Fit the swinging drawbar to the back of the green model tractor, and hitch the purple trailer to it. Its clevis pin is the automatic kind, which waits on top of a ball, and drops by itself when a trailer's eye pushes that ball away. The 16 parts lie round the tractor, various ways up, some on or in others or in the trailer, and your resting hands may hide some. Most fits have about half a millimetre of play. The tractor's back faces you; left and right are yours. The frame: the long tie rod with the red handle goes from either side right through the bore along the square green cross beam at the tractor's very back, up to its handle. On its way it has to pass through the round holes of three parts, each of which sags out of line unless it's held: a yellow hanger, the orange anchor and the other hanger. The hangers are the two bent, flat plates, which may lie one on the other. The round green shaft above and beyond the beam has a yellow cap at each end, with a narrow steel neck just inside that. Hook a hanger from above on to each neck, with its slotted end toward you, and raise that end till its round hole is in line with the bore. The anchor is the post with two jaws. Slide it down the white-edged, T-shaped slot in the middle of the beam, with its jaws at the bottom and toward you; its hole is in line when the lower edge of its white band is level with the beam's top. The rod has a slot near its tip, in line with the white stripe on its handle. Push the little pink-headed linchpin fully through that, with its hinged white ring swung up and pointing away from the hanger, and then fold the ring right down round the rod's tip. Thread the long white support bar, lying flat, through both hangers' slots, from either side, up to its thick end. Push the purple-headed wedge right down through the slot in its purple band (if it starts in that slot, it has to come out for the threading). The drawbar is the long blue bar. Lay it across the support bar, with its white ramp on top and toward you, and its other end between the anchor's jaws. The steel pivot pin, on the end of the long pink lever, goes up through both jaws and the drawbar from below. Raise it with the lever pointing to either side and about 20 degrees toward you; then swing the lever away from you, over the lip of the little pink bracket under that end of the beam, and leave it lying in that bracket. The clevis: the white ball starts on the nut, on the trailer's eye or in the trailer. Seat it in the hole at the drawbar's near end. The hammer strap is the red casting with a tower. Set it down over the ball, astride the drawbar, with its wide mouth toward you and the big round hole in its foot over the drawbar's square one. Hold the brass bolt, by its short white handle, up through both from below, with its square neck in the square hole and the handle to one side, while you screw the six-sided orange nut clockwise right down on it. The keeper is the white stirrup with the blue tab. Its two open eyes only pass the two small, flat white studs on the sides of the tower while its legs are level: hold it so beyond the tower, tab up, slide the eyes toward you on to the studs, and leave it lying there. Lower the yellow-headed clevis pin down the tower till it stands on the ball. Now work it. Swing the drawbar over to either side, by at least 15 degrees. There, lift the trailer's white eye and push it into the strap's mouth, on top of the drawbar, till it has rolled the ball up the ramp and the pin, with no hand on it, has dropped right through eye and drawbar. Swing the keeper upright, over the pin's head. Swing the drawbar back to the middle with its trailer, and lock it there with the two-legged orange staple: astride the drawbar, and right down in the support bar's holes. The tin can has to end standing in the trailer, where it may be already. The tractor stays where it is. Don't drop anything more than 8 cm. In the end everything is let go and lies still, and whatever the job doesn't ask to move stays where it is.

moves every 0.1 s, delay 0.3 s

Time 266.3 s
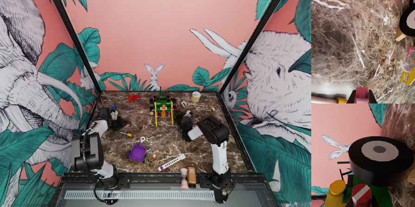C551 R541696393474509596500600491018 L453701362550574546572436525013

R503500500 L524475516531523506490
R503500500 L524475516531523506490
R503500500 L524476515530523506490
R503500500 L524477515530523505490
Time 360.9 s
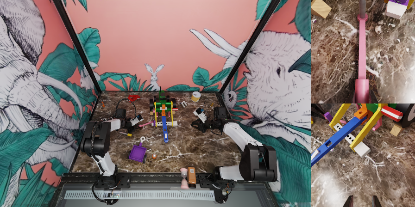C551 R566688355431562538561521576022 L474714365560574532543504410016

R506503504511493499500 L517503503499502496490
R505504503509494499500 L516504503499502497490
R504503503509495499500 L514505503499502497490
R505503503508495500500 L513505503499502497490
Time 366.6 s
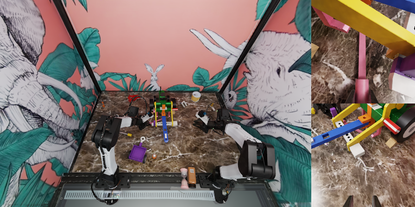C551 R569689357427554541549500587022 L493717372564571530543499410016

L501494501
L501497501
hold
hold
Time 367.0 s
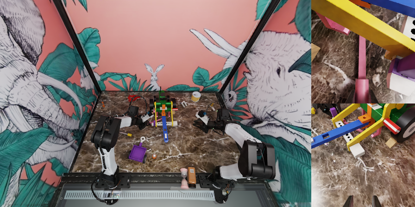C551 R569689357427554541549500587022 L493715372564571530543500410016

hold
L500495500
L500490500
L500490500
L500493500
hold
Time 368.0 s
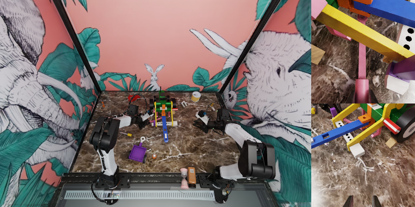C551 R569689357427554541549501587022 L493712372564571531543500410016

L501486499500500501490
L500483499
L500488500
L500495500
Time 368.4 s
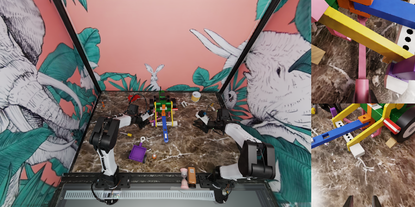C551 R569689357427554541549501587022 L493711372564571530543500410016

hold
hold
hold
L497499506501506501490
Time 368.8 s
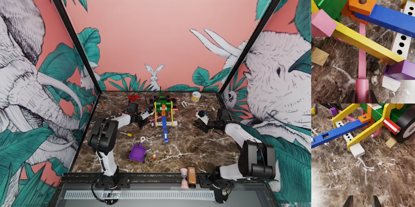C551 R569689357427554541549501587022 L493707372564571531543500410016

L494499512501512500490
L494500517501518500490
L494502520501521497490
L495502521502522497490
L496502521502523497490
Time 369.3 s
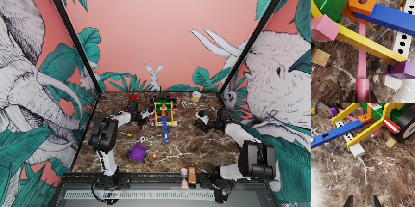C551 R569689357427554541549501587022 L492706374563573527538500408016

L498502521502523497490
L499502520501522497490
L500502514501516497490
L501502512501514497490
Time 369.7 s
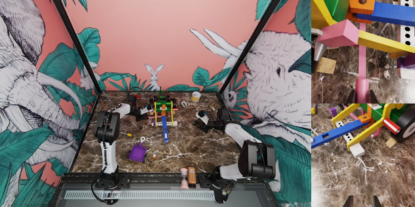C551 R569689357427554541549501587022 L490706380567573511517499402016

L501502510501512497490
L502503510500512496490
L502503507500510496490
L502503507500509496490
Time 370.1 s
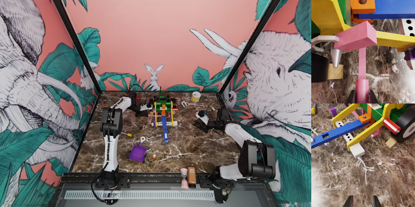C551 R569689357427554541549500587022 L490706385568573500500500400016

L502503507500509496490
L502503508500510496490
L502503507500509496490
L502503504499506496490
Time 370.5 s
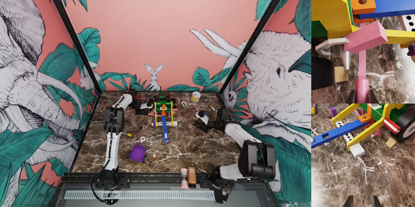C551 R569689357427554541549500587022 L490706388568573494491500400016

L501503501499504496490
L501503499499502496490
L501503500499501496490
L501503499499501496490
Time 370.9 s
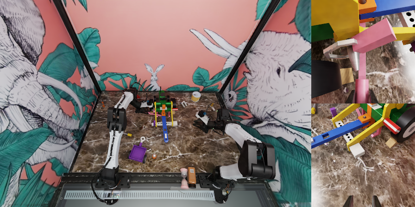C551 R569689357427554541549500587022 L490706391567573489483501401016

L501503500499501496490
L501503499499501496490
L501503499498500496490
L501502498497500497490
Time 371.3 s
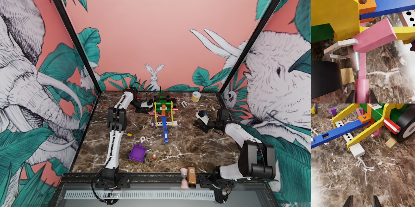C551 R569689357427554541549500587022 L490706391567573489482501402016

L501502498497500497490
L501501498497499498490
L501500497
L501500497
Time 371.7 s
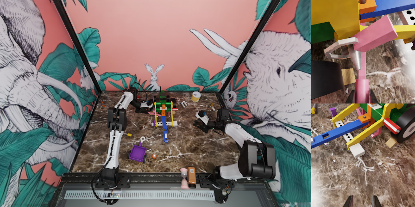C551 R569689357427554541549500587022 L490707391568572488481503402016

L500500497
L500502497
L500504498
L501503498
L500502499
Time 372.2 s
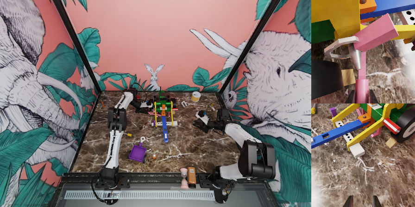C551 R569689357427554541549500587022 L491707391569571488481502402016

L500502499
hold
hold
L500502499
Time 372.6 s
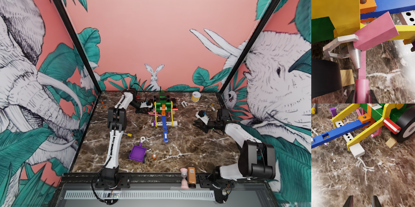C551 R569689357427554541549500587022 L491708391570570487482501402016

hold
hold
hold
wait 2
L499500500501501502514
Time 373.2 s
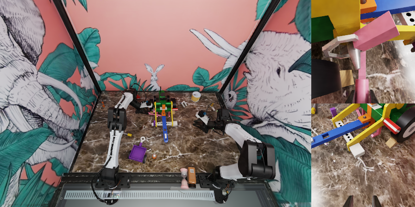C551 R569689357427554541549500587022 L491708391571570487482500402016

L499500500501501502512
L499500500501501502510
hold
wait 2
R488503492497501496524 L494495501
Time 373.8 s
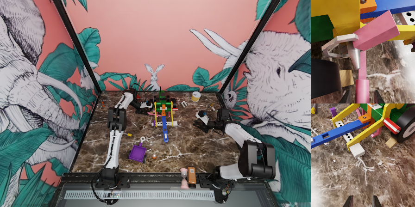C551 R569689357427554541549500587022 L491708391571570487482500402027

R476506484494502492524 L490490502
R466507477492503489513 L487486502
R472502483495504490500 L487492501
R476503485494507490500 L482495502498497500540
R476506484492509489500 L479498503496495499540
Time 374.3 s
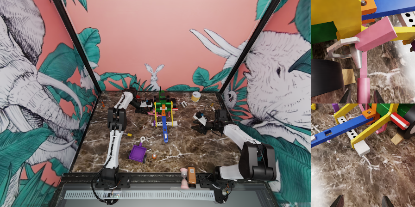C551 R565691354429560538549502587045 L490705392570571488481502402027

R470508479491509487500 L476496506496494498538
R478505484493509490500 L480495506497495498518
R481506485493511489500 L481499510497492497509
R479505484492511488500 L482507510495489495500
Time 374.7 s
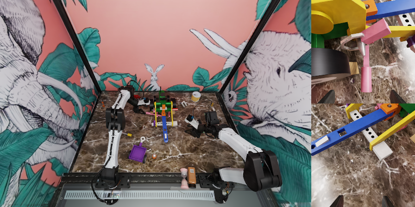C551 R554693347436569534549502587046 L485700393570571491484504401071

R470504480492510487500 L481508515495487494500
R477499488495509490500 L484506515497488494500
R478499492495511490500 L484498520500487493500
R476501489494511489500 L484498521501486492500
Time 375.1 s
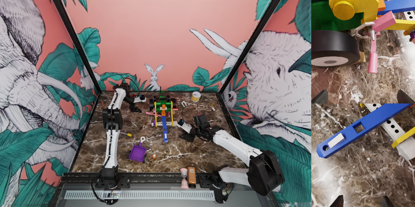C551 R545696338447580528552504585046 L478698397571570497492504400084

R467501484493510488500 L482495523501484492500
R474499488495509491500 L485491520503486493500
R476499488495510491500 L484487523505486493500
R475500486495510490500 L484485525505486492500
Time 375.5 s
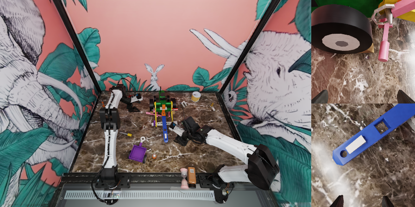C551 R536698332458588524556504583046 L472700401573568504505501400084

R467501481494509488500 L482487528505484492500
R474500485495508490500 L484490523504487493500
R476501485495509490500 L482492522504486493500
R475501482494509489500 L482490524505486493500
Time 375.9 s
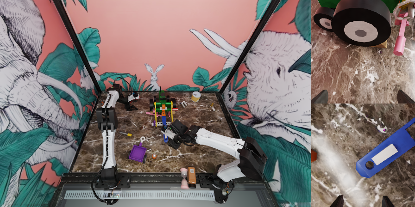C551 R527700326469593518560504580046 L467700406574566515519501402084

R467502477493508488500 L480490526505484492500
R475502481494507490500 L482488524506487493500
R478502481494508489500 L481489525506487493500
R480502480494508487500 L481490525507487493500
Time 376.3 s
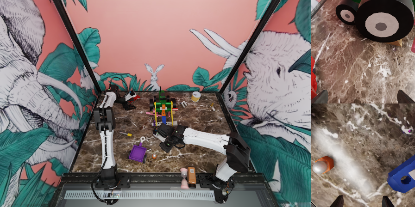C551 R517702319480597512564503577046 L461702411573563525533499405084

R474502478494507487500 L481491524506487493500
R478503477494505488500 L482491523506488494500
R492501484496505491500 L487488519507491495500
R501498490497504494500 L489491518506492496500
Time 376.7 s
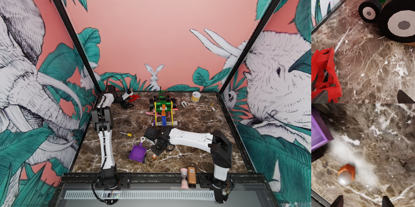C551 R506704314490599505568503574046 L455703416572560535545499411084

R504497494499503496500 L489494516505492496500
R501496496 L487493517506492496500
R499496498 L486496515505492497500
R498496498 L486496514505493497500
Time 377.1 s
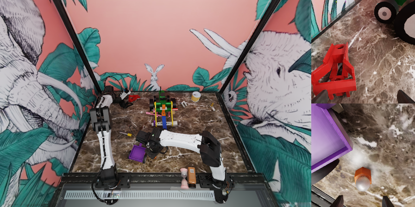C551 R502705310498600501570500571046 L451704420570557543553498415084

R498498498 L488496513505493498500
R499500498 L488497513505494498500
R500501499 L489499512504494498500
L488497512505494499500
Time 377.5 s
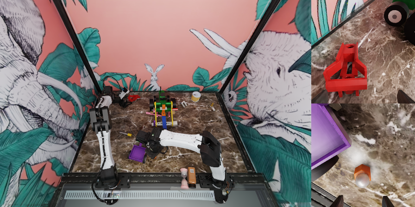C551 R502704309499600501571500570046 L449704423568555548559498419084

L490499510504495499500
L492500507503496500500
L493498506503497500500
L493499506503498500500
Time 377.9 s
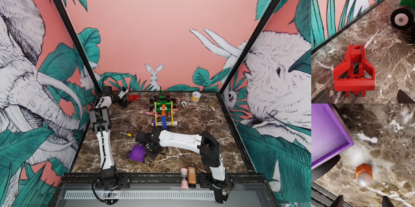C551 R502704309500600501571499570046 L447704425567553552562498422084

L494499505503498501500
L494499505503498501500
L494499504503499501500
L496500503
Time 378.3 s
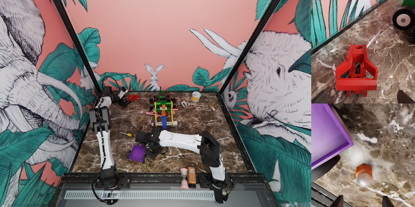C551 R502704309500600501571499570046 L447704426567553553563497423084

L498500502
hold
hold
hold
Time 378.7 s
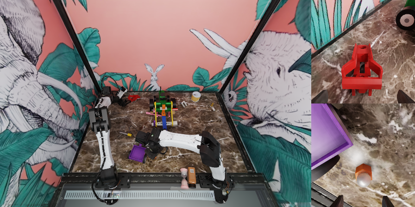C551 R502704309500600501571499570046 L445704427566552555564500423084

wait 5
R500507501 L506507502
R500513501 L510511505
R501517502 L512515506500501500500
R503520501 L512518507
R504520501 L512520506
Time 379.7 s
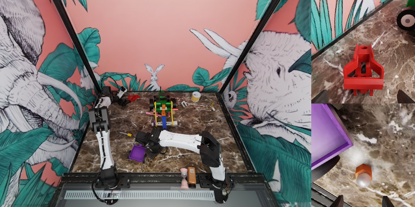C551 R502704309499600502571499570046 L445703427565551555564501423084

R503518501 L510519506
R503516501 L508515507
R504516501 L507512508
R504516501 L507512508
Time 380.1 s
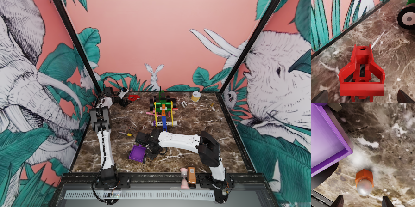C551 R502708309499600502571500570046 L447707428566552555564501423084

R505516501 L507511507
R505513501 L506509506
R505511501 L505507505
R505509501 L504506505
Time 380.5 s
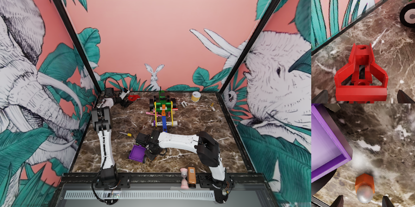C551 R501710309498600502571500570046 L449709429566552555564501423084

R506509501 L504506504
R506509500 L504506504
R506509500 L504506503
R505507500 L503506502
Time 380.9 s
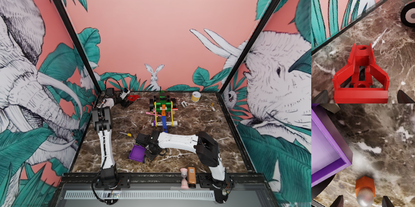C551 R501711309498600502571500570046 L449710430566552555564501423084

R503504500 L502504501
hold
L499498501
L499498501
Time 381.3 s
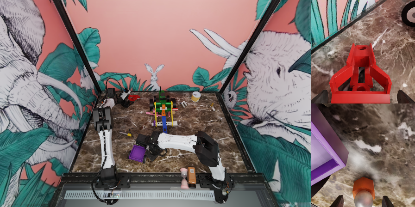C551 R502713309500600502571499570046 L450711430566552555564500423084

hold
hold
hold
hold
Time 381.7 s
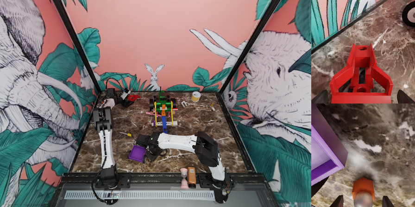C551 R502713309500600502571499571046 L450711431566551555564500423084

R500499500499501500460 L500500500500501500460
R500499500499501500460 L500501499500501500460
R500499500500500500474 L500501499500501500460
R500499500500500500480 L500502498499501500460
R500499500500500500480 L501501498499501500460
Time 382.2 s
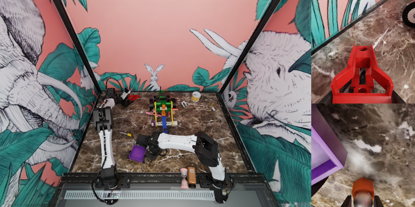C551 R502713309500600501571499571024 L450711431566551555564501423062

R500499500500500500480 L501501498499501500460
L501501498
L501501498
L500501499
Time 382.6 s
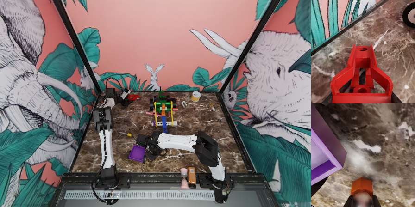C551 R502713309500600501571499571021 L450711431566551555564501423060

L500501499
hold
L501501499
L501501499
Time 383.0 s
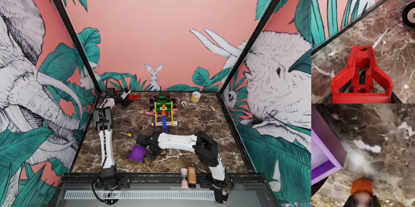C551 R502713309500600501571499571021 L450711431566552555563501423060

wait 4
R500487500 L501488499
R500475500 L501474499
R505466508500505501490 L500465490497497495490
R510460515500510502490 L499456481496495490490
R521464524500516502490 L501453471494493485490
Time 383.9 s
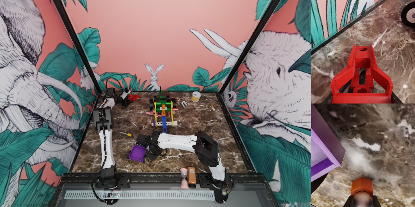C551 R503713309501600501571499571021 L450711431566552554563500422060

R526468529501520502490 L502449469494491481490
R518476520501516502490 L498451483500492485490
R518480520501517502490 L497451485501492484490
R520482523501519502490 L499452483500491483490
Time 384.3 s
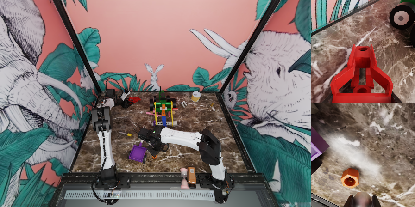C551 R507705315502600501577498564021 L452709422569553549565484426060

R515482518501515503490 L500456485501493486490
R519480523501517503490 L500453483501492485490
R520479524501519503490 L499450482501492483490
R515481518501515503490 L499455484502493486490
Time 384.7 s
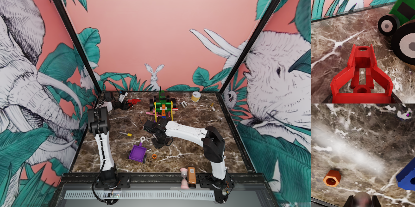C551 R514702323503600500587498549021 L453705413573547550567466434060

R512490516502514503490 L498454483501492485490
R509498514502512504490 L499453480500491483490
R504500509502509504490 L501454470497490480490
R501499505502506503490 L500452469497490479490
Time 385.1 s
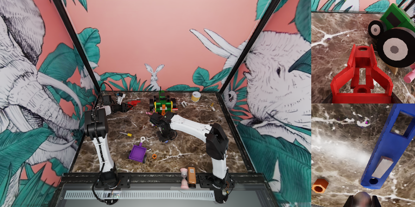C551 R521700330503600499594497534021 L454701405575540552566451443060

R497495503502503504490 L500450471498490479490
R496494501502502504490 L500450471498489478490
R496494501502502504490 L500452470498489478490
R496494500502502504490 L500453470498489478490
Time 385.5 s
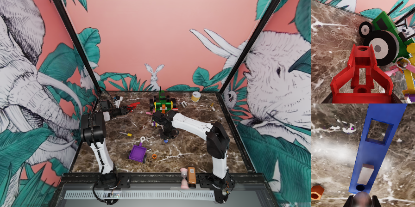C551 R523701333503600499596497527021 L456697394577533555560432457060

R497494500502501503490 L499452470498489479490
R498496500 L499452470498489479490
R498498500 L499453469498489479490
L499455468497489479490
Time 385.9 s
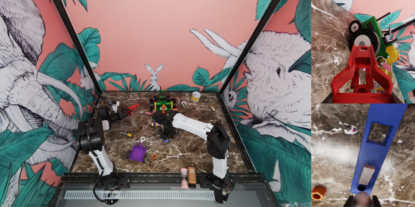C551 R523700333502600500597498526021 L457691382576524560547416474060

L499457467497488479490
L499458467496487479490
L498459467496487479490
L496461468495486479490
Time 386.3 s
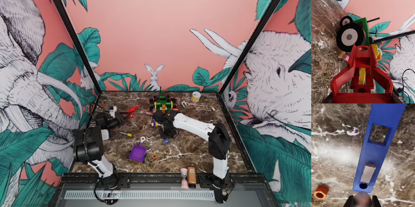C551 R522699334500600501597500525021 L459685370575515565529405489060

L495464470496486479490
L495468474496487481490
L494472479497488484490
L493478489499490489490
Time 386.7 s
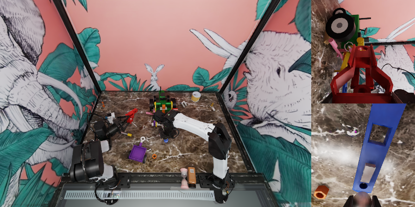C551 R522699334500600501597500525021 L461678358571508570509400502060

L493483491498491491490
L494489492497491491490
L495490489498491492490
L495490490499492493490
